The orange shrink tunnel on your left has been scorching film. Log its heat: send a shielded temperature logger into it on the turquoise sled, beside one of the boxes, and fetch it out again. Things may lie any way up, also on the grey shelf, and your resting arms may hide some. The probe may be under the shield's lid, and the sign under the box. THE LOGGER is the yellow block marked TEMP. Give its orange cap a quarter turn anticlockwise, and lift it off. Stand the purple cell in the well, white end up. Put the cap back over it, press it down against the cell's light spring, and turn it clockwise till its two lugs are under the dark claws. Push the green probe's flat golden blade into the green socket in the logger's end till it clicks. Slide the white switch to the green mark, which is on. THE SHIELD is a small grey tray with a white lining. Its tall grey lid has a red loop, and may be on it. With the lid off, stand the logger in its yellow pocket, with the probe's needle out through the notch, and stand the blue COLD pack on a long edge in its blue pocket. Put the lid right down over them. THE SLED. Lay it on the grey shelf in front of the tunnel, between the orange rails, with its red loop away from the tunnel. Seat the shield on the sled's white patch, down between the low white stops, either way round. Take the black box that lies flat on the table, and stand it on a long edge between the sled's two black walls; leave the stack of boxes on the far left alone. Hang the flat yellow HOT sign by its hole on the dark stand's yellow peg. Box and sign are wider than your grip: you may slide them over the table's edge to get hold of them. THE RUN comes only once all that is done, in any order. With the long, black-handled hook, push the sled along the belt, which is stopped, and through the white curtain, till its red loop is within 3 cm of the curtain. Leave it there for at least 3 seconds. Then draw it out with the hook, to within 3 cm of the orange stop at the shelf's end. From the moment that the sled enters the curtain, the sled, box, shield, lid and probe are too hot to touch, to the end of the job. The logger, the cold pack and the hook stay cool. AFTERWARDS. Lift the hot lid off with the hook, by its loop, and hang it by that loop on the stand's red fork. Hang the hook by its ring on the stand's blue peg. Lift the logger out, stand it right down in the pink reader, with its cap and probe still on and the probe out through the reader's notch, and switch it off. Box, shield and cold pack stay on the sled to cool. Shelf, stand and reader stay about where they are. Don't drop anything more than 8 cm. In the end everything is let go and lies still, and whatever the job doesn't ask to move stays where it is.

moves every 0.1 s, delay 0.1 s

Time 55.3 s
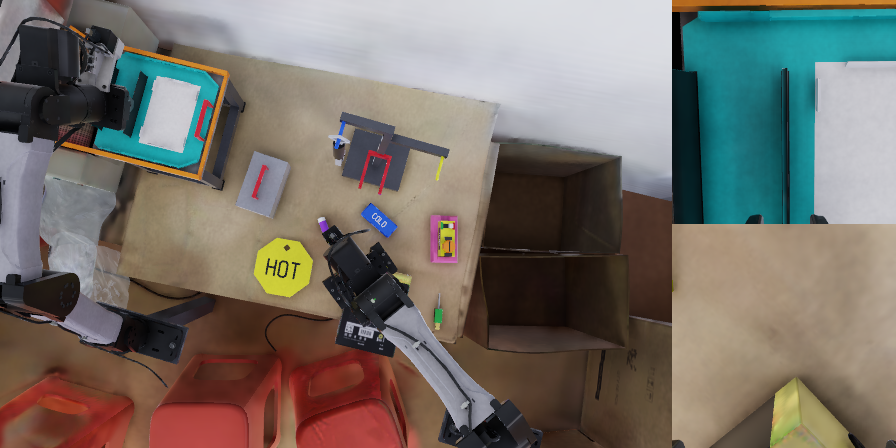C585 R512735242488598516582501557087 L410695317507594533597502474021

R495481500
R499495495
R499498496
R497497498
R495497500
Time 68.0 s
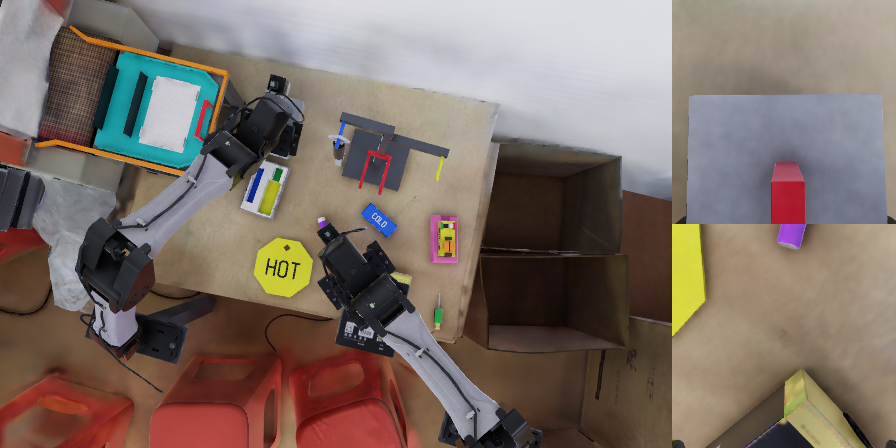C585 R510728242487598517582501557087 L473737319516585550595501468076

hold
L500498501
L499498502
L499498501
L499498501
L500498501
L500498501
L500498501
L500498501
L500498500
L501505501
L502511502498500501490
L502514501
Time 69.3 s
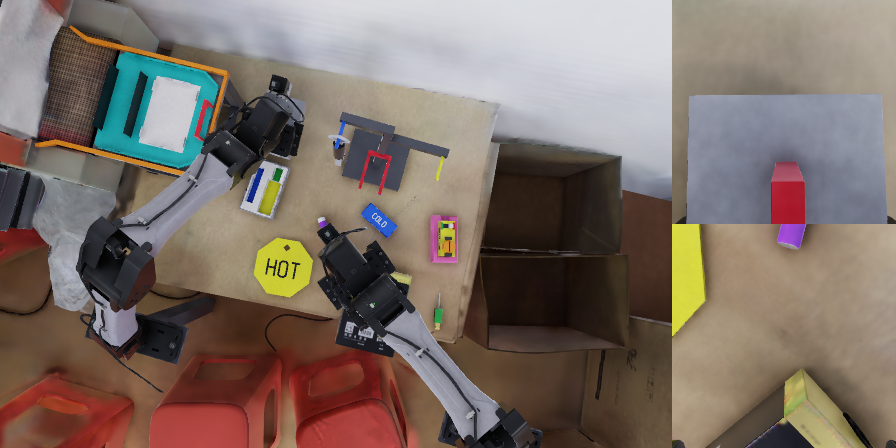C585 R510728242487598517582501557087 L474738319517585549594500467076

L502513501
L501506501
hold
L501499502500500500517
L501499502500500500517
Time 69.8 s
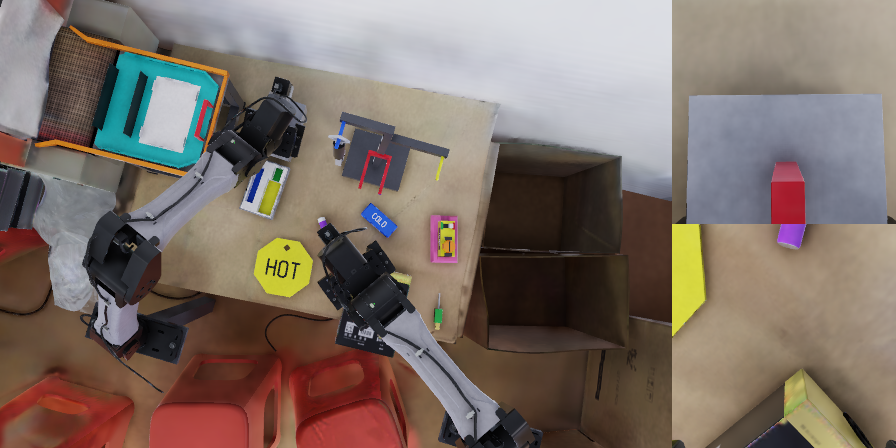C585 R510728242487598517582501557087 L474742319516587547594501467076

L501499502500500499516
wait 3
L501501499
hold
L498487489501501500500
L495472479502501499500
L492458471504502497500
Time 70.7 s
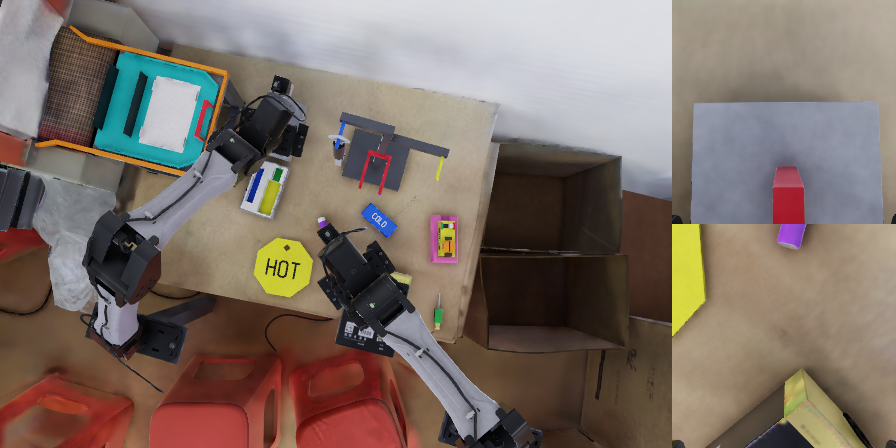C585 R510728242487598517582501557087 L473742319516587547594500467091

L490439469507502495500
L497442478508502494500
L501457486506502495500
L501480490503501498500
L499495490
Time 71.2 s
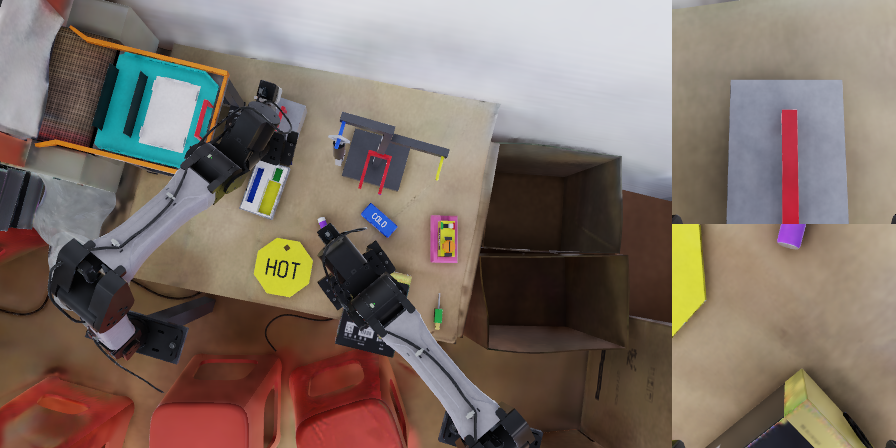C585 R510728242487598517582501557087 L471728314521583552594498466091

L499496490
L499496490
L499494492
L500489495
L500487499
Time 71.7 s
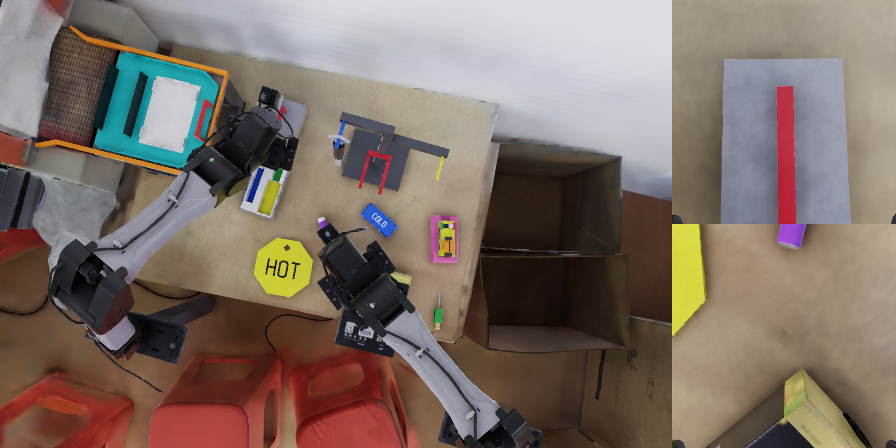C585 R510728242487598517582501557087 L471729311520584550594499465091

L500491500
hold
L499503500
L499504500
L499504499
L500504499
L499504500
L500504500
L500504500
L499504500
L499503500
L511487490507500494500
L522471480514499487500
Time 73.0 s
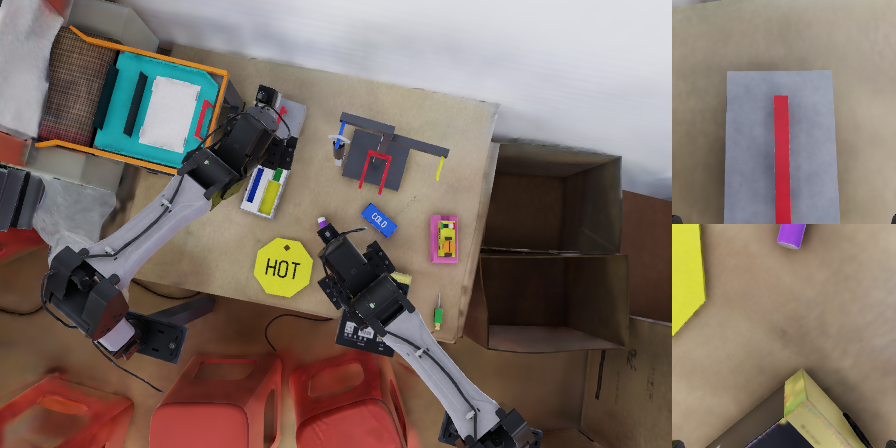C585 R510728242487598517582501557087 L471726311522583552594497465091

L517476463515505485500
L510475458516509484500
L491491464511507489500
L482508470506504495500
L480518476500500500500
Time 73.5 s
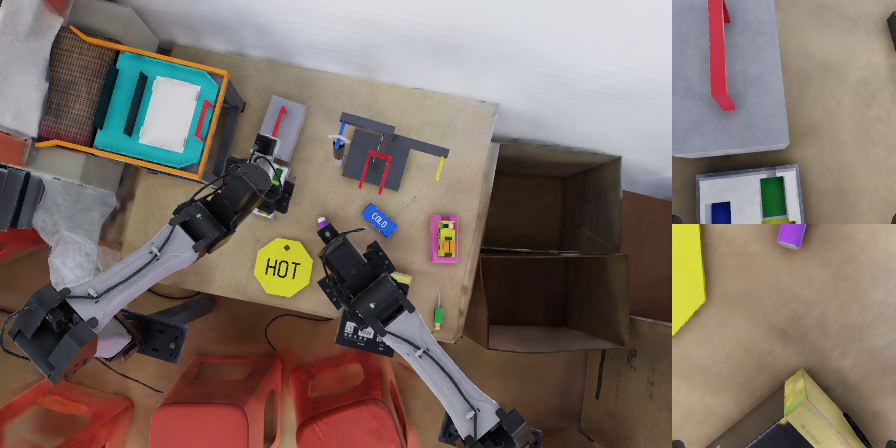C585 R510728242487598517582501557087 L470729291532578554590493457091

L478523478497496504500
L487515484497494504500
L492509489497492504500
L494501497499493503500
L493500500500494503500
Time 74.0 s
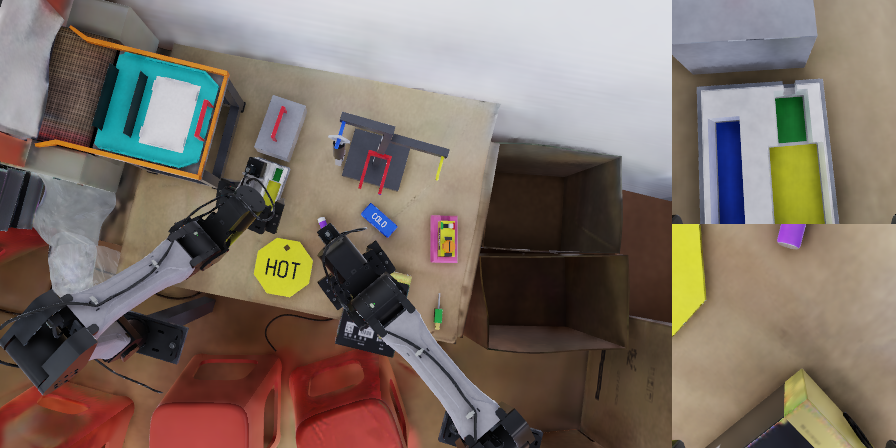C585 R510728242487598517582501557087 L464739282527583549591495459091

L493498503501495503500
L494497503501496502500
L495498503501497502500
L496497503501498502500
L497497503501498502500
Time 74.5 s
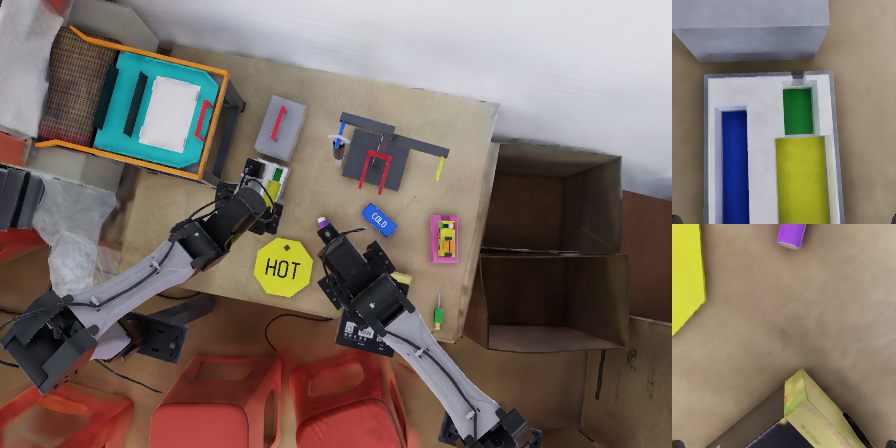C585 R510728242487598517582501557087 L463739281525584549592495462091

L498497503
L500496503
L502495503
L503496503
L502497502
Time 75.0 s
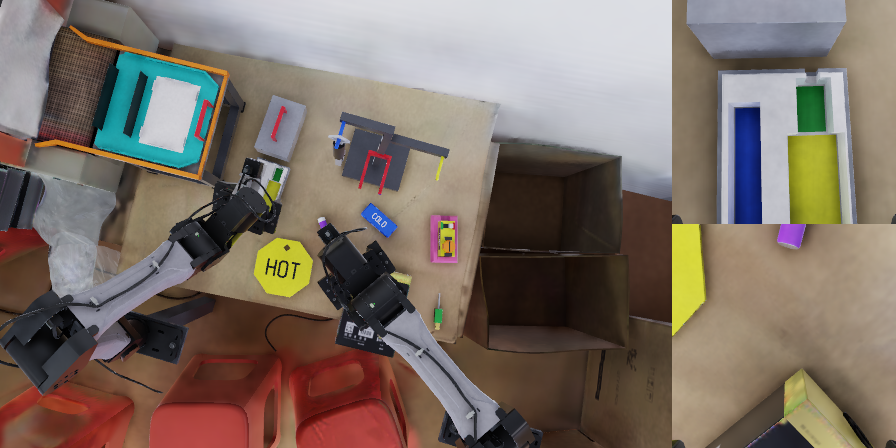C585 R510728242487598517582501557087 L462739282522584550593498463091

L501499501
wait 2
L501506504499500501500
L502512508498499502500
L502513507
L501520506497499503500
L498521505496499504500
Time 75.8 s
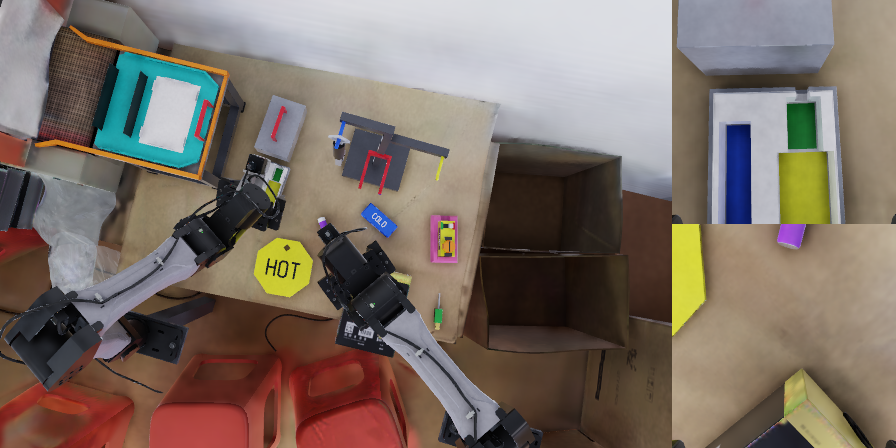C585 R510728242487598517582501557087 L464739283522584550593497463091

L499520507497499503500
L499518507497499503500
L498515505498499503500
L498514505498499502500
L498515505498499502500
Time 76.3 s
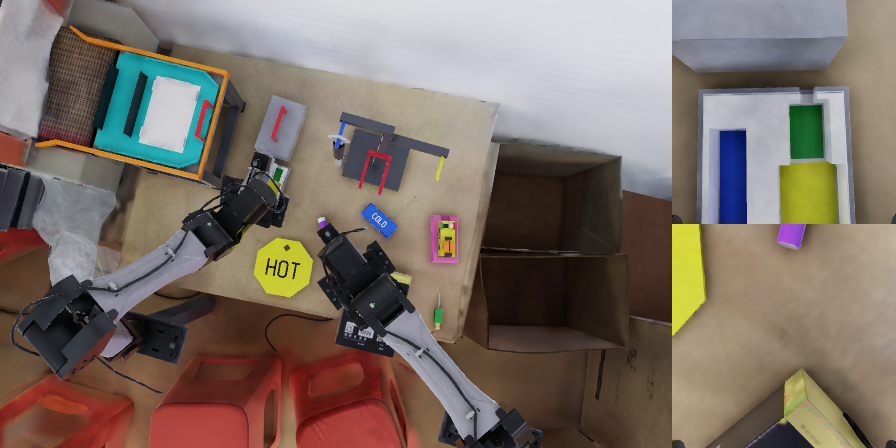C585 R510728242487598517582501557087 L464743285520585548593499464091

L498517506497499503500
L498516506497499503500
L498513505498499502500
L496511502
L495511501
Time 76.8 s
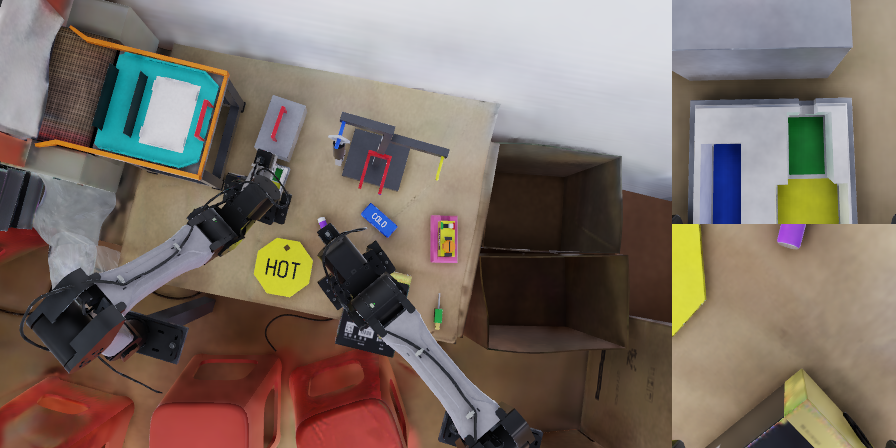C585 R510728242487598517582501557087 L465745286519586548593500465091

L495511501
L495511501
L496510501
L498506500
L500503500
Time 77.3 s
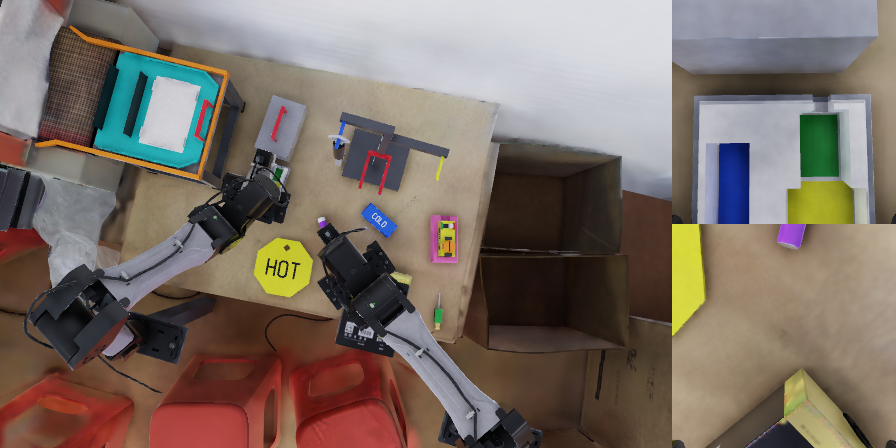C585 R510728242487598517582501557087 L464747286517587547594501465091

hold
hold
L501500500500501500460
L500500500500501500460
L501500500500500500460
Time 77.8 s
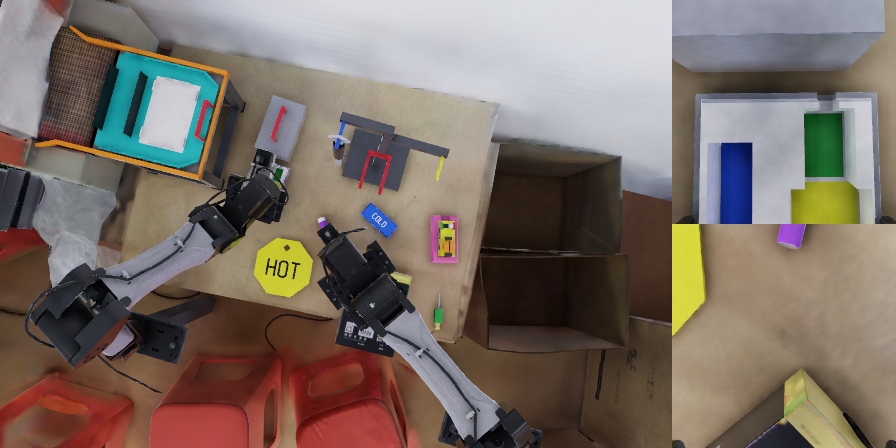C585 R510728242487598517582501557087 L464748286516587547594501466076

L501500500500500500460
L501500500500500500460
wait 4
L496488496498500502490
L492476492496500504490
L492461492496500503490
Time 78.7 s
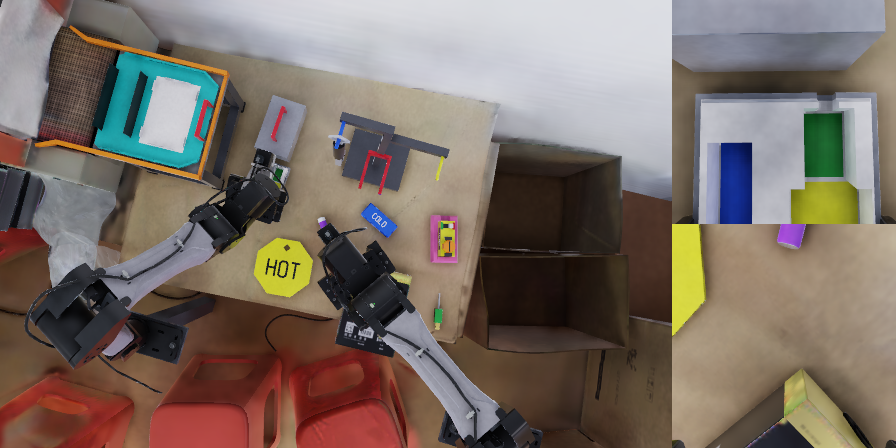C585 R510728242487598517582501557087 L464747286515588546594501466076

L494449493
L500432503504498497490
L506422511509496492490
L508420515514494489490
L507422515517491487490
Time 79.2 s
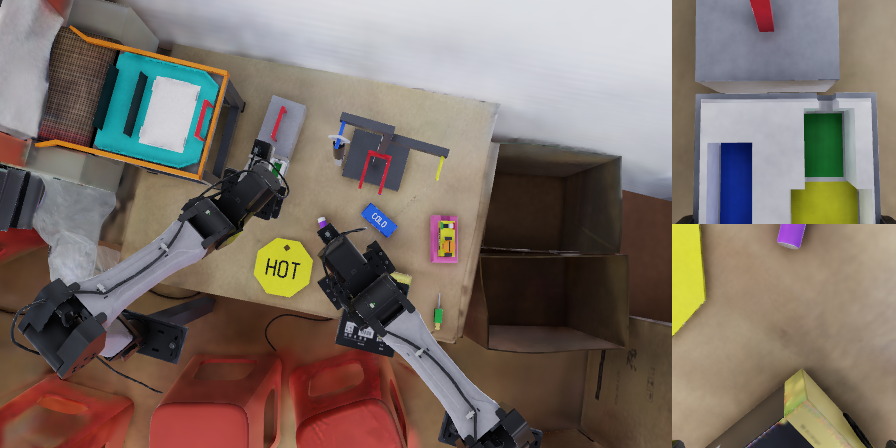C585 R510728242487598517582501557087 L465732288516587546594501466076

L502424516517490489490
L501423517516490490490
L498418523513492493490
L493415526509493495490
L483417530503495499490
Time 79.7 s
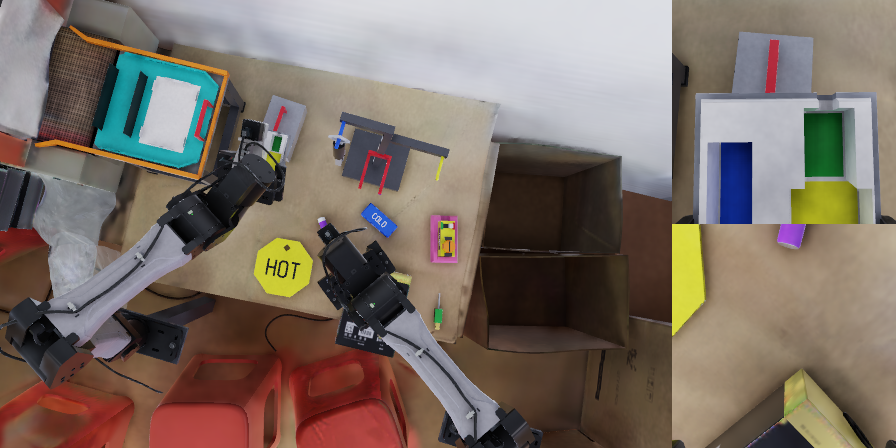C585 R510728242487598517582501557087 L469710296521577560596495473076

L470428533497496505490
L462457526488499511490
L460482514482504514490
L467499498481506513490
L471500498485508509490
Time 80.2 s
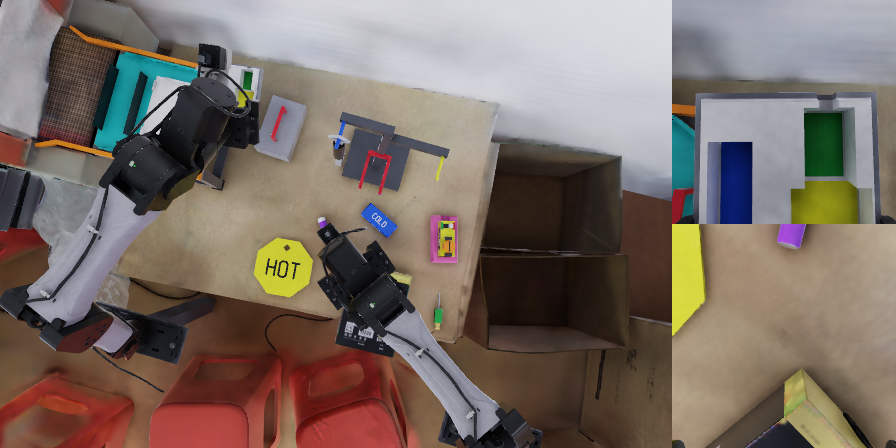C585 R510728242487598517582501557087 L460683314515577562598496481076

L474494503489508505490
L474486514494508502490
L480487511496507501490
L475498502496506501490
L471509493494507502490
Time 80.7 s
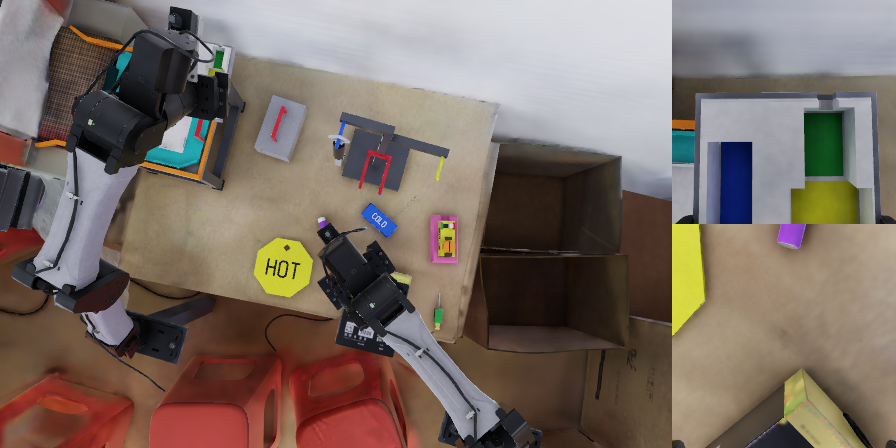C585 R510728242487598517582501557087 L449680322512582555598500479076

L465513492494507502490
L470496495500505499490
L473484494507505496490
L476481490511506494490
L484480489511506494490
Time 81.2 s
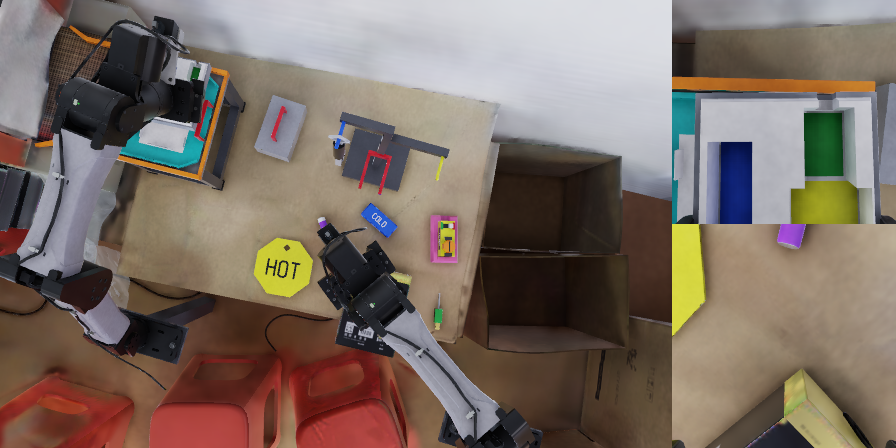C585 R510728242487598517582501557087 L434694321506590542597504477076

L483483492511504494490
L485487495512503494490
L486492491509502495490
L492491496509502495490
L501488503510503494490
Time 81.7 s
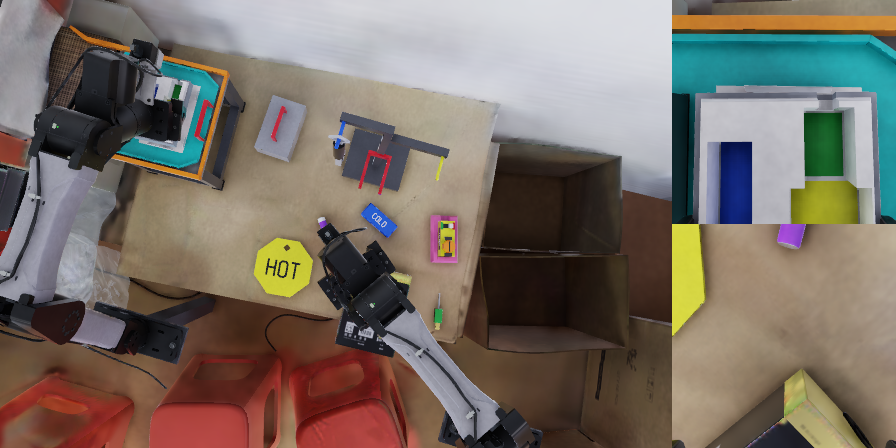C585 R510728242487598517582501557087 L425699316507590543597504477076

L506489505510503494490
L507491504509503495490
L506488503509503495490
L505486502508503495490
L505487499506503496490
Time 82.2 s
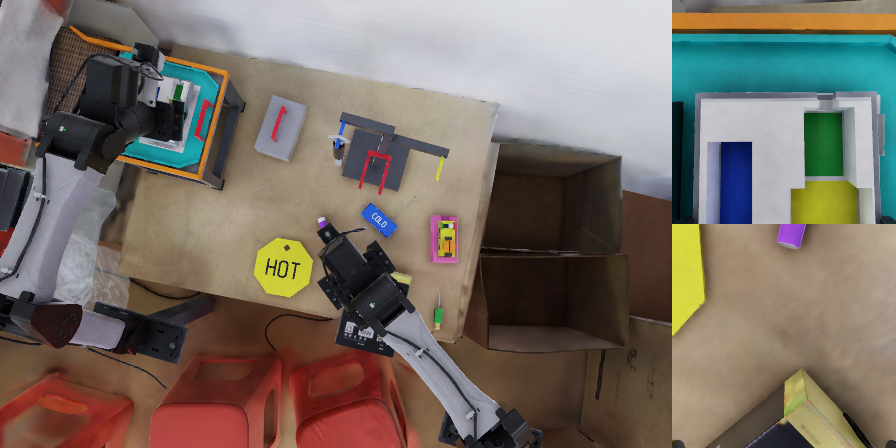C585 R510728242487598517582501557087 L425703318508589546597504476076

L505489498505503496490
L504492497504502496490
L504494496504502496490
L504494496503502497490
L504494497503502497490
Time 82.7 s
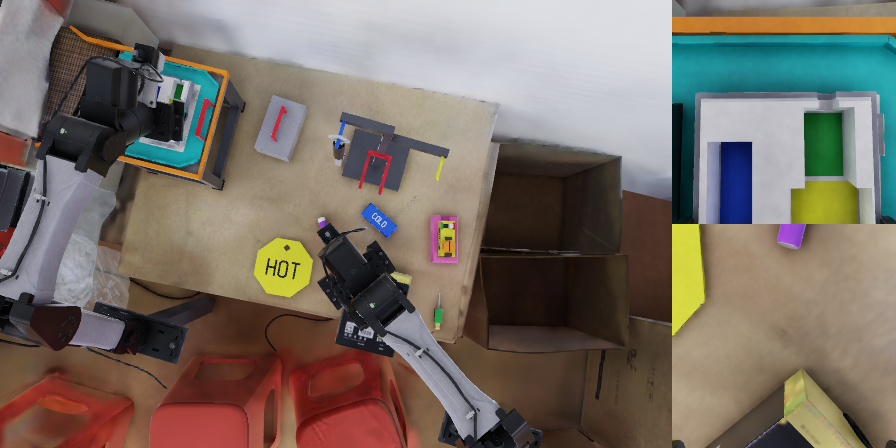C585 R510728242487598517582501557087 L425703318508588547597504476076

L504494497503502497490
L504493497503502497490
L504493496503502497490
L504494496503502497490
L504493497502502497490
L504493497501502497490
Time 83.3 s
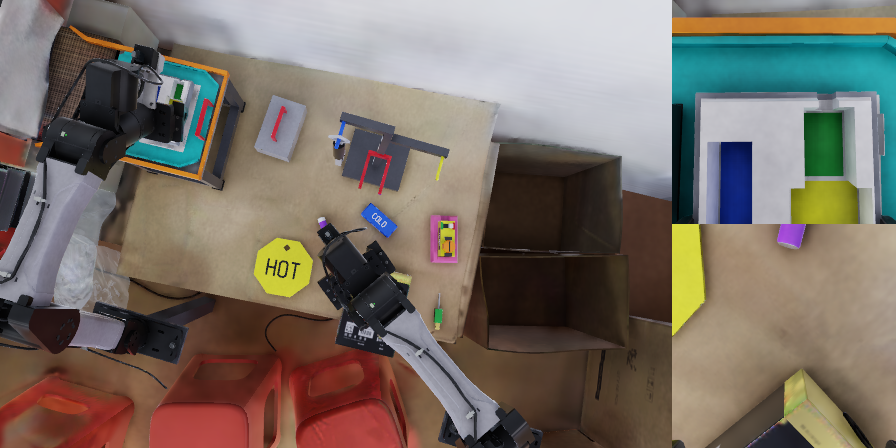C585 R510728242487598517582501557087 L425704318509587548597503476076

L503493497501502498490
L501493498
L500493498
L499494499
L499496500
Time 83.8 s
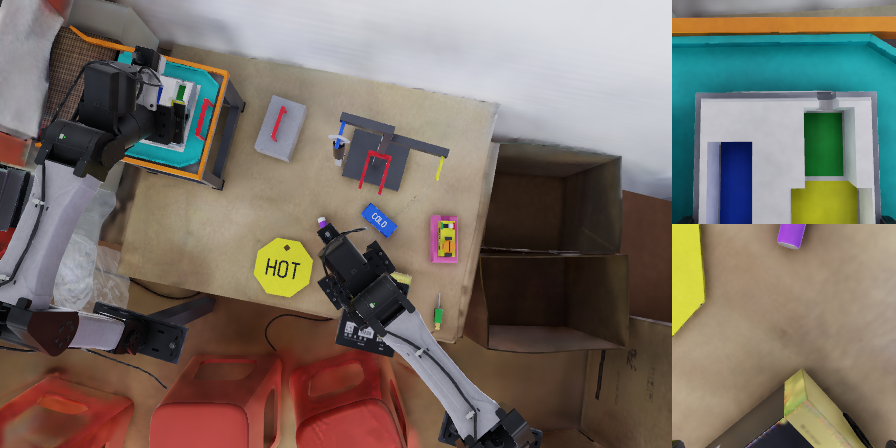C585 R510728242487598517582501557087 L426703317512587548597501474076

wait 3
L499502500
L498503500
L499505502
L501507503499500500490
L501506505
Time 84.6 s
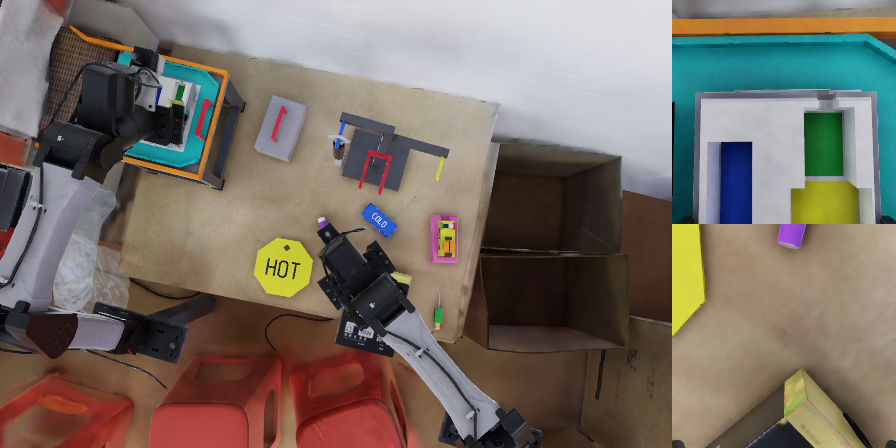C585 R510728242487598517582501557087 L426702317512587549597501474076

L500508503
L499511502
L499512501499499499490
L499509502
L500503503
L499502503
